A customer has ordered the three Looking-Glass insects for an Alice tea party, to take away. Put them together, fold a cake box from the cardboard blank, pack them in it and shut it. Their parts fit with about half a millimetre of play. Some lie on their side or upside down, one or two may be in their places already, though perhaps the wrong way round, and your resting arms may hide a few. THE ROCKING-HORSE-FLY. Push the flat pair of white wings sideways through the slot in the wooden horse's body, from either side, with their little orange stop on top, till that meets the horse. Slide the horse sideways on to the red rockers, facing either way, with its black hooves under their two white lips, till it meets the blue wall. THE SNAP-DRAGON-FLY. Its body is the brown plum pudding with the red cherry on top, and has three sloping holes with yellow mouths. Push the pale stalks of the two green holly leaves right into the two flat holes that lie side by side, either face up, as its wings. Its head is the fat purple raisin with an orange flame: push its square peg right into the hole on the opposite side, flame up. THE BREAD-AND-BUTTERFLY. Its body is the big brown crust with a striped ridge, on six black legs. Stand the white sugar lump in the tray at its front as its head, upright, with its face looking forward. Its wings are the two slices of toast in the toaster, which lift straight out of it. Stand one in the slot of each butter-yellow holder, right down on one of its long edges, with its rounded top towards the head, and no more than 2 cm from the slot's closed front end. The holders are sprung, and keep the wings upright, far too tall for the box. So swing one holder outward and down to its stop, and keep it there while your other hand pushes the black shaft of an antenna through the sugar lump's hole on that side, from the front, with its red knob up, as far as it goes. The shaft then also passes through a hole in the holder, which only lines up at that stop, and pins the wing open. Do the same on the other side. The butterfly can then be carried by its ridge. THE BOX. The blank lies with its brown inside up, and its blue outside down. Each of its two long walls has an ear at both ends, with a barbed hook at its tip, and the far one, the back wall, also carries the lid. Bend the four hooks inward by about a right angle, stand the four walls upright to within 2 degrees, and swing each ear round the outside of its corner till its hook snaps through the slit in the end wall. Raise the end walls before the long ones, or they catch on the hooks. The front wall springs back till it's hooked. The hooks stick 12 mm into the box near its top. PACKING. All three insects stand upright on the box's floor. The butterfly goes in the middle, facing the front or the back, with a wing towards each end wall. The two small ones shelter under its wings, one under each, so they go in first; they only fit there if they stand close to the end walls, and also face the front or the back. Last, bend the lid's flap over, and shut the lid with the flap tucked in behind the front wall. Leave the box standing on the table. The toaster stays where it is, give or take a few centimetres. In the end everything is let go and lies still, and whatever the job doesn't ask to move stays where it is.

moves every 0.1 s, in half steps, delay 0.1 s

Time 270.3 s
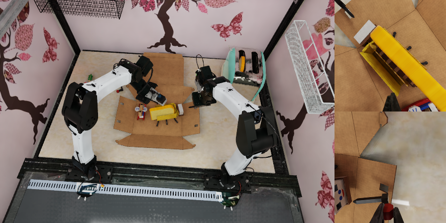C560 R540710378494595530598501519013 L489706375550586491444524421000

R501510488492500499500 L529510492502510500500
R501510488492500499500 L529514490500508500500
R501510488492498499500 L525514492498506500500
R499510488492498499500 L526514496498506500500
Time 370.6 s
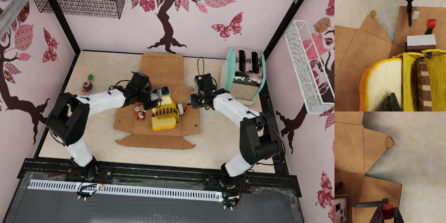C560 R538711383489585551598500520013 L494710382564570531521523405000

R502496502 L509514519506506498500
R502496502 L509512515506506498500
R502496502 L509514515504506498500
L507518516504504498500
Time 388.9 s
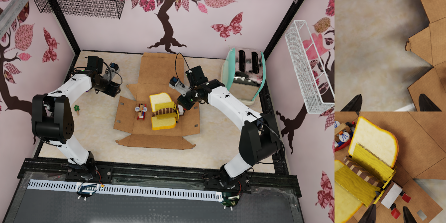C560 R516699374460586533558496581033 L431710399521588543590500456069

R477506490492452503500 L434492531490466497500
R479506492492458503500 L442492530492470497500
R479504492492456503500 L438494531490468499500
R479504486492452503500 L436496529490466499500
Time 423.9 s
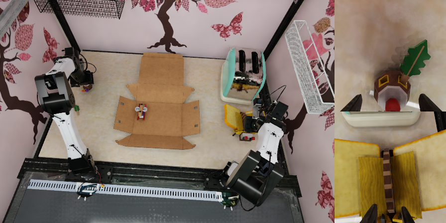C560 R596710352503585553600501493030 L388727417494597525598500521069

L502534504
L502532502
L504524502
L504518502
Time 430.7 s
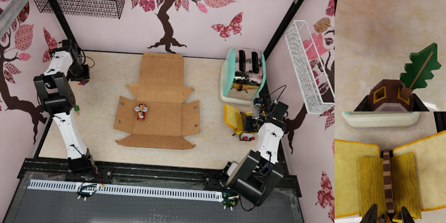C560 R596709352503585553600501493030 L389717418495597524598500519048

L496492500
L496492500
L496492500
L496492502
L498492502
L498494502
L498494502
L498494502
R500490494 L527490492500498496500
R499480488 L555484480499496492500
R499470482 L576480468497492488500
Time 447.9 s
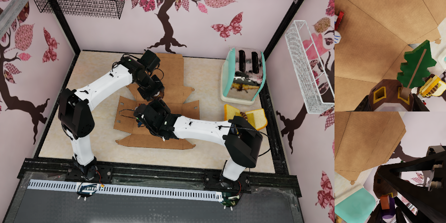C560 R493686368503537593440426531017 L492693376541591511577460550048

R513466459
R516452449 L500496506
R515452455 L499496512506498500500
R511454465 L494496521508496501500
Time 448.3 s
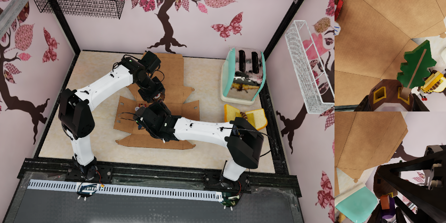C560 R494686365504538592440427533017 L493693373542591506577461550048

R508454473 L490496531512494503500
R506454477 L488498533512492503500
R504456478 L487496535514492503500
R504456478 L487496535514492503500
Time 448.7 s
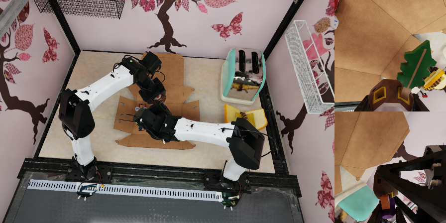C560 R494686363505539592440428534017 L494693372543590504578461550048

R504454480 L487498535514492505500
R504454480 L487496535514492503500
R504454480 L487496535514492503500
R504456480 L487496535514492505500
R504454480 L487496535514492505500
R503456482506500504500 L485496539514492505500
R501456484506500504500 L483498541516492505500
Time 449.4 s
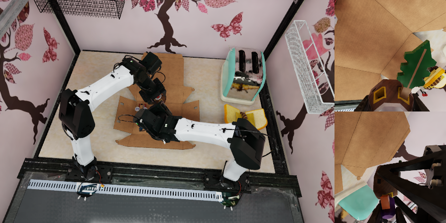C560 R495686363505540592439428534017 L494693371543590502578461550048

R501456486506500504500 L481498542516492505500
R499458486508500503500 L481498544517492507500
R499458486508500505500 L481498544519490507500
R499458486508500505500 L479498544519490507500
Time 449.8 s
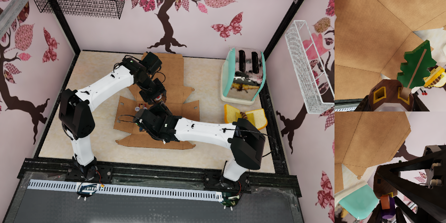C560 R495686362505540591439429535017 L494693370544590502577461550048

R499458488508500505500 L479498544519490507500
R499458488508500505500 L479498544519490507500
R499458488508500505500 L479498544519490507500
R499458488508500505500 L479498544519490507500
R499458488508500505500 L479498544519490507500
R500500500500500500500 L479498544519490507500
L479498544519490507500
L479498544519490507500
L481498544517492507500
L479498542517492507500
L479498542517492507500
R500500500 L481498542517492507500
L479498542517492507500
L481498542517492507500
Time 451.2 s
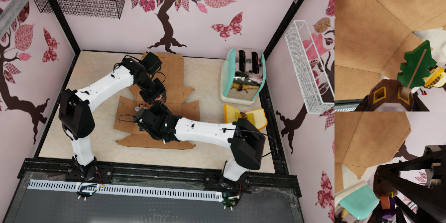C560 R495686363505540591439429535017 L494693371544590502577461550048

L481498540517492507500
L481498540517492507500
L481498540517492507500
L481498540517492507500
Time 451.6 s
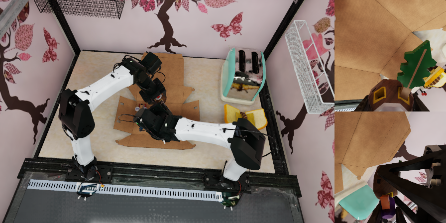C560 R495686363505540591439429535017 L494693371544590502577461550048

L481498540517492507500
L481498540517492507500
L481498540517492507500
L481498540517492507500
L481498540517492507500
L481498540517492507500
L481498540517492507500
L481498540517492507500
L481498540517492507500
L500500500500500500500
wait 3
R502492496
R501486492502500500500
R499478490504500502500
R499472488
R499464486506500504500
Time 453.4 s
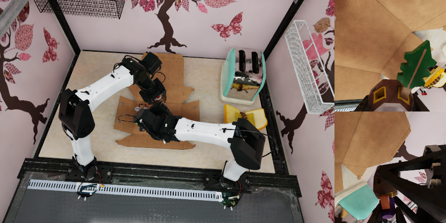C560 R495686363505540591439429535017 L494693371544590502577461550048

R499458484506500506500 L498500504
R499458486506500506500 L498500506
R499458488506500506500 L497500508
R497458490506500506500 L497500510
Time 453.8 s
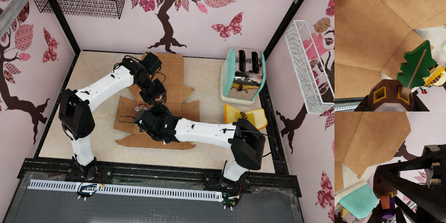C560 R495685362505540592438429534017 L495693370545589500577461550048

R497460492506500506500 L495500510
R497460492506500506500 L495500510504498504500
R497460492506500506500 L495500510504498504500
R497460492506500506500 L495500510504498504500
R497460492506500506500 L495500510506498504500
R497460492506500506500 L495500510506498504500
R497460492507500508500 L495500510506498504500
R497460492506500506500 L495500512506498504500
R497460492506500506500 L495500510506498504500
R497460492506500506500 L495500510506498504500
R500500500500500500500 L495500512506498504500
L495500512506498504500
L495500512506498504500
L495500512506498504500
L495500512506498504500
L495500510504498504500
R500500500 L495500510504498504500
L495500510504498502500
L495500510504498502500
L495500510504498502500
L497500510
L497500510
L497500510
L497500510
L497500510
L497500510
L497500510
L497500510
L497500510
L497500510
L497500510
R500500500496502498500 L502500500500500500500
R500498500492502497500 L505500492496502498500
R500498500490502497500 L507500487494502498500
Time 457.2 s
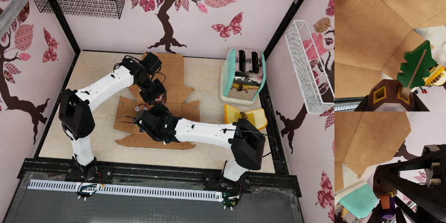C560 R495685362506540591438429535017 L495693370545589500577461550048

R498498502488502495500 L509500481492504497500
R498500502488502497500 L510502477492504497500
R498500504488502497500 L512502473490506497500
R498502504488502499500 L514502467488506495500
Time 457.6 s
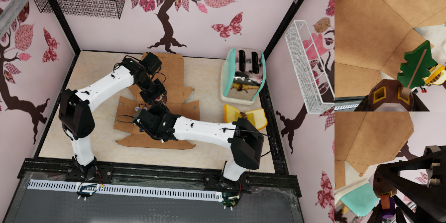C560 R495684361507543590437432538017 L495693370545589501577460550048

R496508506488502499500 L517500457481510493500
R494512506484504499500 L518500450479510492500
R493512509480504498500 L518498450479510494500
R493512511476504498500 L518500450479510494500
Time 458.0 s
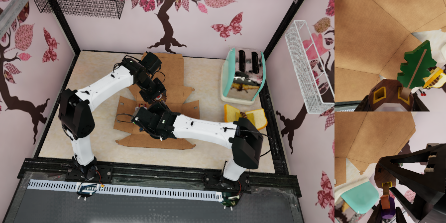C560 R496683361509545589436435540017 L495693372545589503577460550048

R495516508474506498500 L518498450479510494500
R499520508478504498500 L518498450479510494500
R503524508484504499500 L518498450479510492500
R505526508486504499500 L518498450479510492500
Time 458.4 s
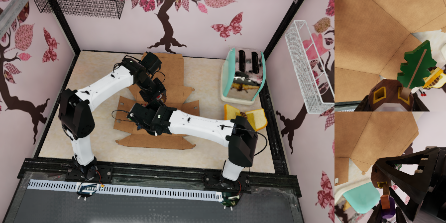C560 R494682361510551585435439544017 L494693372545589503577460550048

R501522508488504503500 L518498450479510492500
R499520510490504503500 L518498450479510494500
R497518510492504505500 L520498450479510494500
R497518512492504505500 L518498452479510494500
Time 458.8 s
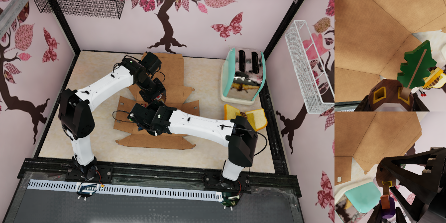C560 R495682360511552585434440546017 L494693371544590503577460550048

R497518512492504505500 L519498454481510491500
R497518512492504503500 L521498454481510491500
R497518512492504503500 L521498454481510491500
R497518512492504503500 L521496454481510491500
R497516512492502505500 L521496454481510491500
R495516512492502505500 L523496454481510491500
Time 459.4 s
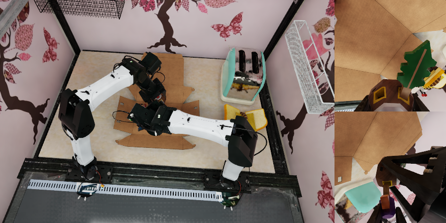C560 R495683360512552584434440546017 L494693371544590503577461550048

R495512510492502505500 L521496454481510491500
R495512508494502502500 L521496454481510491500
R494512506494502502500 L521496454481510491500
R496512506494502502500 L521496454481510491500
